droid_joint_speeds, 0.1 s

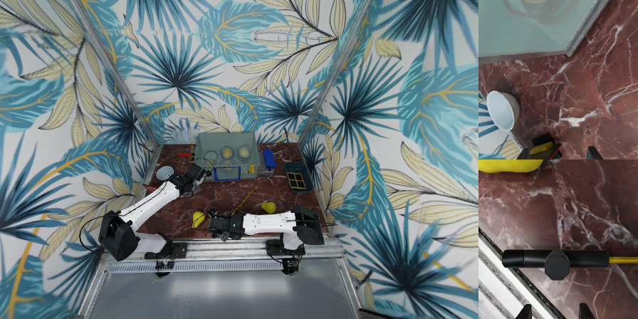R joints 82 88 58 -42 13 32, 86 15 94, 26 27 -93, 74 -67 1, 35. L joints -32 80 63 -51 -27 26, 304 198 162, 52 19 -83, -66 -52 -53, 43. Camera -105 -34 923, 60 -4 -80, -3 -100 3

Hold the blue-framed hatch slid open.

[-0.01, -0.04, -0.03, 0.12, 0.08, 0.00, 0.63, 0.00, 0.00, 0.00, 0.00, -0.01, -0.01, 0.54]
